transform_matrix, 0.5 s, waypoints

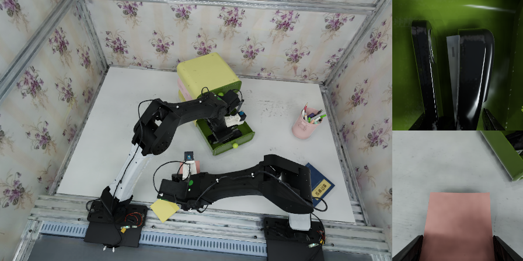R 149 66 57, 69 10 -72, 16 -99 2, 75. L 352 -50 29, 10 -23 -97, -86 -52 4, 57. Camera -196 28 875, 56 3 -83, 9 -100 2
right matrix: 0.704 0.156 0.692 0.149 0.126 -0.987 0.095 0.066 0.699 0.020 -0.715 0.057; gripper: 0.075
left matrix: 0.508 -0.856 0.095 0.352 -0.825 -0.515 -0.233 -0.050 0.248 0.040 -0.968 0.029; gripper: 0.057

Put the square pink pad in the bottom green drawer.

right gripper: 0.035
left matrix: 0.563 -0.764 0.317 0.344 -0.673 -0.646 -0.360 -0.023 0.480 -0.010 -0.877 0.150
